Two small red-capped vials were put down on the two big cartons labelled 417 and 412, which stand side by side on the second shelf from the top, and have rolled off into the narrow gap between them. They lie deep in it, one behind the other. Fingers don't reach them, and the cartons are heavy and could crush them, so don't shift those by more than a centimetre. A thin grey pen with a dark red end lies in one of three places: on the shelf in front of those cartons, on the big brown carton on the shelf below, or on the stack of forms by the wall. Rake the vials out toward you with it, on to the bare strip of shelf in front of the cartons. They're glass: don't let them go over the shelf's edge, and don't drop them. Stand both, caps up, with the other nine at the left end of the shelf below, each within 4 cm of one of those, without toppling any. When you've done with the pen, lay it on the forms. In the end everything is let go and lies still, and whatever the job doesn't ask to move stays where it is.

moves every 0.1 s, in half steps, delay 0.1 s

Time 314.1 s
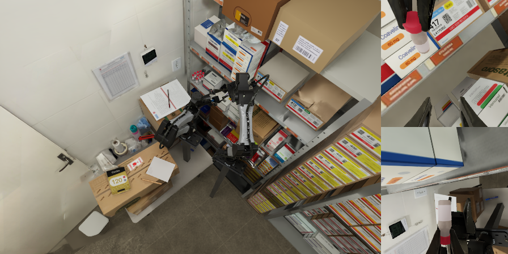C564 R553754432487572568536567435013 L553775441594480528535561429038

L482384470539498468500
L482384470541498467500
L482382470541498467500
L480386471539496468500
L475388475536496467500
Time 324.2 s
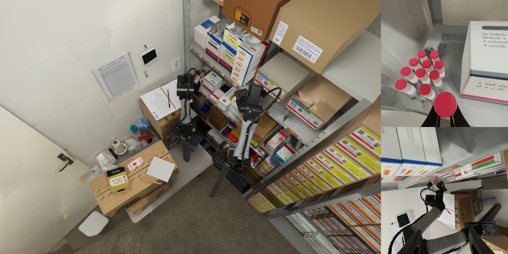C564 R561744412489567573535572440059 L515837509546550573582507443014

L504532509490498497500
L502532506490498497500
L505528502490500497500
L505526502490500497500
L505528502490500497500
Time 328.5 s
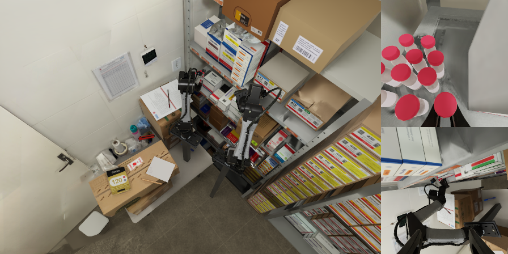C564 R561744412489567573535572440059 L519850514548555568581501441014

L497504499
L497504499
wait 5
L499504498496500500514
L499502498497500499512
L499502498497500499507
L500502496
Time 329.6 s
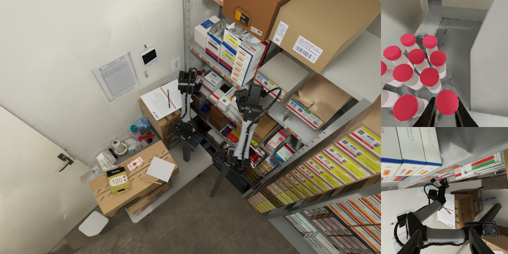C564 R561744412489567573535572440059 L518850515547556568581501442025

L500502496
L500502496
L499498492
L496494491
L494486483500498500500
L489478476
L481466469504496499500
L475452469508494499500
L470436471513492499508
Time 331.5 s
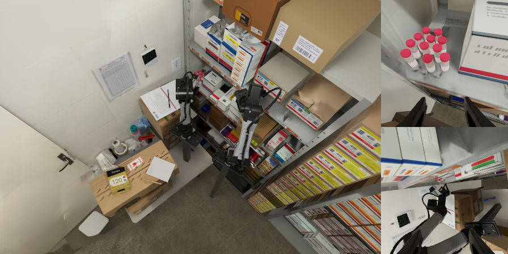C564 R561744412489567573535572440059 L509840500541556572586502449050

L498454516519500499500
L499458515517500500500
L499470513515500499500
L501484508508502499500
L501494504
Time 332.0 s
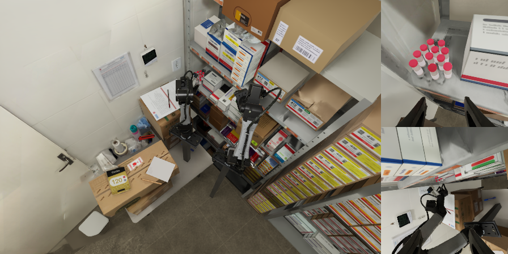C564 R561744412489567573535572440059 L509834502541550576586506450050

hold
hold
hold
hold
hold
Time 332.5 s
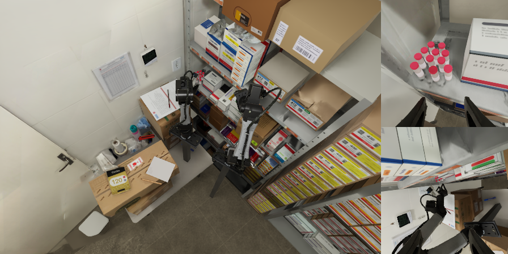C564 R561744412489567573535572440059 L509834502542549576586506449050

hold
hold
hold
hold
hold
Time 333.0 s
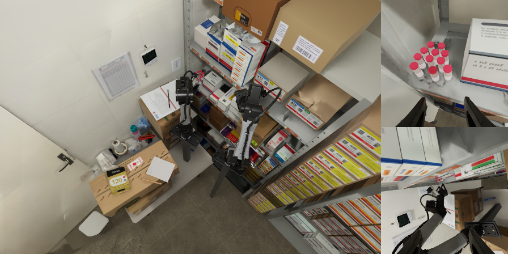C564 R561744412489567573535572440059 L509834502542549576586505449050

hold
hold
hold
hold
hold
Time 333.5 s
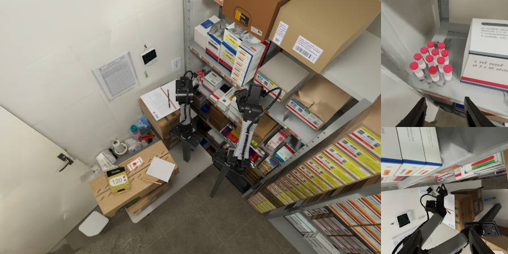C564 R561744412489567573535572440059 L509834502542549576586505449050

hold
hold
hold
hold
hold
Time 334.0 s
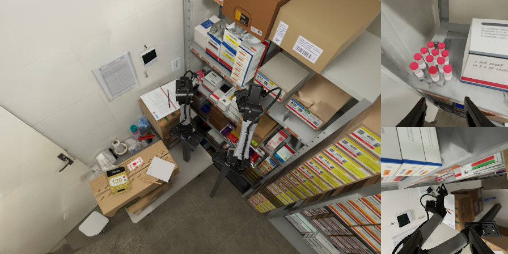C564 R561744412489567573535572440059 L509834502542549576586505449050

done
